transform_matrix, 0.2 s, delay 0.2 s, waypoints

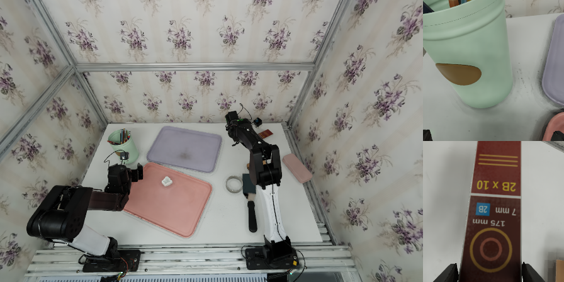R 534 -288 94, 36 -57 -73, -83 -55 2, 48. L 384 323 91, 90 22 -37, 16 -97 -20, 90. Camera -138 -63 878, 65 -2 -76, -2 -100 1
right matrix: 0.419 -0.832 0.364 0.534 -0.601 -0.555 -0.575 -0.288 0.680 0.022 -0.733 0.094; gripper: 0.048
left matrix: 0.399 0.158 0.903 0.384 -0.125 -0.966 0.225 0.323 0.908 -0.202 -0.366 0.091; gripper: 0.090

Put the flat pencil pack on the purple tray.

right matrix: 0.553 -0.666 0.500 0.545 -0.483 -0.746 -0.459 -0.244 0.679 0.012 -0.734 0.103; gripper: 0.038
left matrix: 0.399 0.159 0.903 0.384 -0.125 -0.966 0.225 0.323 0.908 -0.202 -0.366 0.092
